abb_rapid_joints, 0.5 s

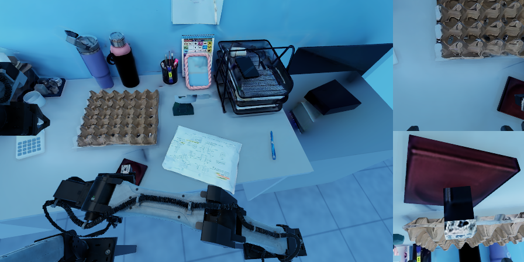R joints 78 143 133 -65 36 -109, 209 194 102, 62 8 -78, -5 100 7, 58. L joints 14 77 98 -83 6 12, 277 360 320, 49 1 -87, 1 -100 -1, 58. Camera 10 0 707, 53 -9 -84, -4 -100 7
T_ROB_R: MoveAbsJ [77.7,142.6,133.2,-65.3,35.7,-108.6], vmax, fine, tool0;
T_ROB_R: g_MoveTo 57.8;
T_ROB_L: MoveAbsJ [13.8,76.7,98.5,-82.9,6.0,12.0], vmax, fine, tool0;
T_ROB_L: g_MoveTo 58.1;

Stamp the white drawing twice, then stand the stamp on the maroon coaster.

Stop;
